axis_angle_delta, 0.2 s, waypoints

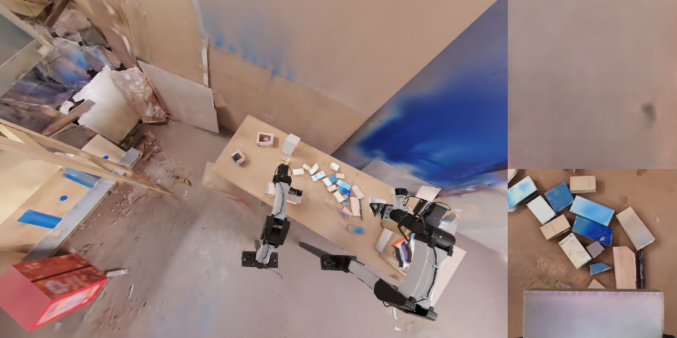R 305 -325 287, 48 1 -88, -8 -100 -5, 78. L 388 95 73, -9 -30 -95, -96 26 1, 76. Camera 215 279 1058, 31 1 -95, 4 -100 1

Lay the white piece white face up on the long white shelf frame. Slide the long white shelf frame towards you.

right rotation: -0.71 -0.68 -0.16 0.2; gripper: 3.6
left position: -0.4 -0.4 0.6; rotation: -0.98 0.20 -0.04 1.6; gripper: 3.5
